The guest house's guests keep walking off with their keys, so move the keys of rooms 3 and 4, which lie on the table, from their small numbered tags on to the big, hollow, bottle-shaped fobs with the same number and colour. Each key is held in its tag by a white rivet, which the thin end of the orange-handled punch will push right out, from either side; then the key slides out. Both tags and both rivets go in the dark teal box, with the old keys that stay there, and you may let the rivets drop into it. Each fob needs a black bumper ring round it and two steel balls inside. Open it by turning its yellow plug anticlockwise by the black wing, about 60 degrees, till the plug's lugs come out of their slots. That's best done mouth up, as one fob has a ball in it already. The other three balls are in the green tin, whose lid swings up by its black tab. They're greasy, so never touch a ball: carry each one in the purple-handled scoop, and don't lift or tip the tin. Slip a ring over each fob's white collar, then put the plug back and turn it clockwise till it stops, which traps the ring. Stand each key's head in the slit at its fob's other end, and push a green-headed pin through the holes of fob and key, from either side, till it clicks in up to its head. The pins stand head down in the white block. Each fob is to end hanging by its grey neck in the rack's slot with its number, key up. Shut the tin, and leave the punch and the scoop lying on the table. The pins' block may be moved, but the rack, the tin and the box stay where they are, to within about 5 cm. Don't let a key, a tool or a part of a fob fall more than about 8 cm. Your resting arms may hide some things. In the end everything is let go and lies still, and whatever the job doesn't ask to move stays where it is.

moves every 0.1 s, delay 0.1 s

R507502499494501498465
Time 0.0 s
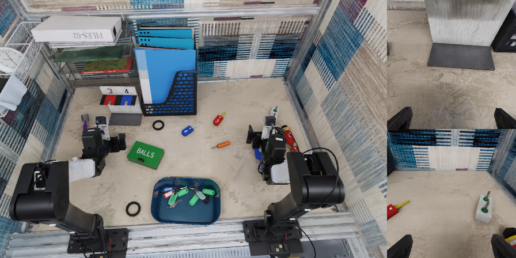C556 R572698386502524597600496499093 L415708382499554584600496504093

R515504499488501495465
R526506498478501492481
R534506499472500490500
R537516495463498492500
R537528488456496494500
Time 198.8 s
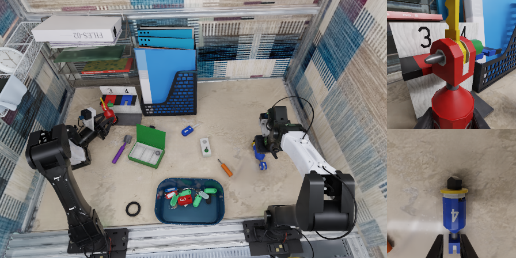C556 R570702363497594534600499509022 L410701403556500583583501444041

L503499508499496501490
L502497509500497501490
L499495509
L497494510502498501490
L497494507
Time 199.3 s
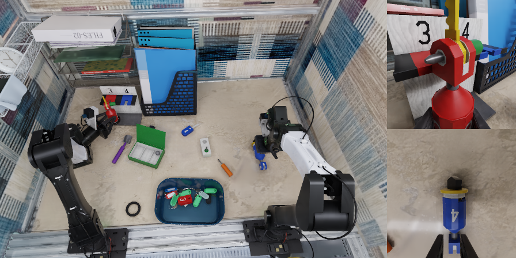C556 R570702363497594534600499509022 L412702405554502584584499446041

L498496505
L498497504
L498497504
L498497504
L498498504
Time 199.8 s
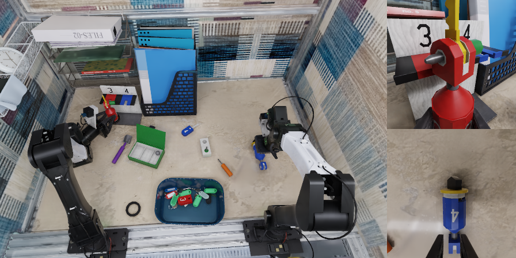C556 R570702363497594534600499509022 L411701406554502584584499446041

L499498503
L499499502
hold
L501501498
L501501498
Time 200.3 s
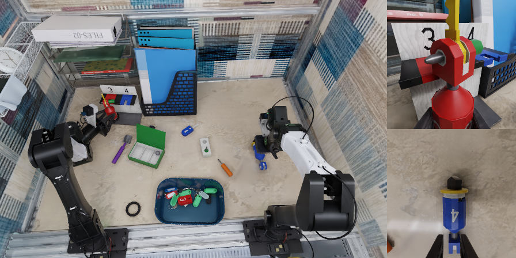C556 R570702363497594534600499509022 L411700407552501585585500448041

L501501498
L501501498
L501501498
L501501498
L501501498
L501501498
L501501498
L501501498
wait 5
L496499501500502501490
L494498501500505501490
L496498504500505501490
L498498507500504500490
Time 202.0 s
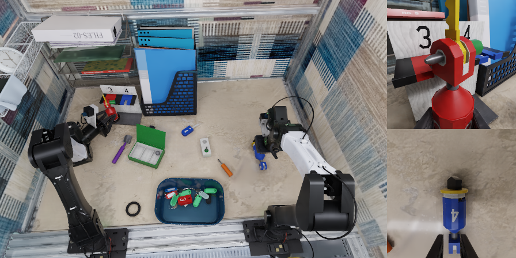C556 R570702363497594534600499509022 L411700406555502583583500445041

L498499508
L498501509
L498503509
L498503510
L498503511
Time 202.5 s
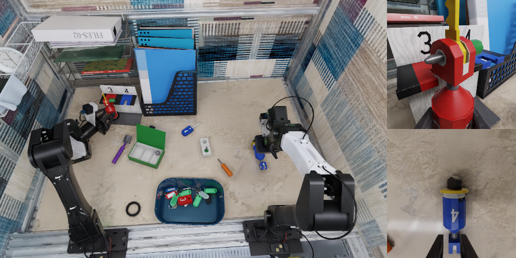C556 R570702363497594534600499509022 L411699408557501582582501443041

L497503512
L498503510
L499503507
L499502506
L499502505
